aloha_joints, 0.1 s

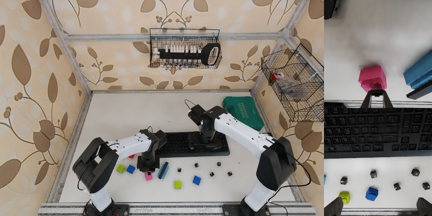R joints 34 100 83 -74 0 35, 260 -131 133, -1 0 -100, 0 -100 0, 94. L joints -41 99 60 -61 8 -42, 169 124 45, -24 1 -97, 2 -100 -2, 14. Camera -123 52 905, 63 1 -78, 0 -100 -1
[-0.722, 1.737, 1.053, -1.068, 0.144, -0.735, 0.15, 0.597, 1.739, 1.448, -1.290, 0.007, 0.603, 1.00]

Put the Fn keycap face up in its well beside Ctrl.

[-0.722, 1.716, 1.064, -1.090, 0.144, -0.737, 0.00, 0.597, 1.739, 1.448, -1.290, 0.007, 0.603, 1.00]
